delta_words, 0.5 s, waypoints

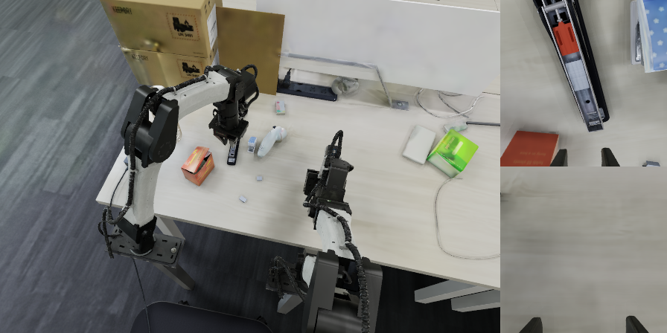R 212 779 421, 15 66 74, 98 0 -19, 57. L -66 777 539, -2 100 -8, 91 -1 -40, 23. Camera 855, 0 86 50, 100 0 0

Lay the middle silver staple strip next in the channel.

R right 0 tipaway 0 open 1 L right 20 up 10 near 70 tipaway 4 cw 47 tipright 13 open 1
